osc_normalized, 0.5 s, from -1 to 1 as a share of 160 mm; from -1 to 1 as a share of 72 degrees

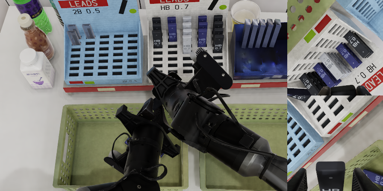R 340 41 213, 60 22 -77, -45 -70 -55, 35. L 317 83 175, 91 -1 -42, 30 72 63, 19. Camera -3 -3 879, 44 14 -89, 10 -99 -10

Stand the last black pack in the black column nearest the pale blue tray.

[-0.003, 0.000, -0.001, 0.000, 0.000, 0.000, 0.29, 0.000, 0.000, 0.000, 0.000, 0.000, 0.000, 0.85]
